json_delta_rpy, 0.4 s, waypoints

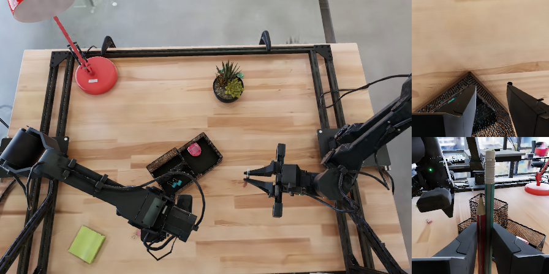R -109 -138 179, 17 98 -13, 98 -17 -2, 11. L -156 99 74, 14 3 -99, 8 100 4, 25. Camera -223 -24 869, 31 -2 -95, -3 -100 1

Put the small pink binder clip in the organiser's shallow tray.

{"right": {"position": {"x": 0.3, "y": -0.1, "z": -0.6}, "rotation": {"roll": -0.4, "pitch": -0.1, "yaw": -0.6}, "grip": 0.00}, "left": {"position": {"x": -48.6, "y": 41.7, "z": 0.0}, "rotation": {"roll": -0.3, "pitch": 4.7, "yaw": -32.0}}}
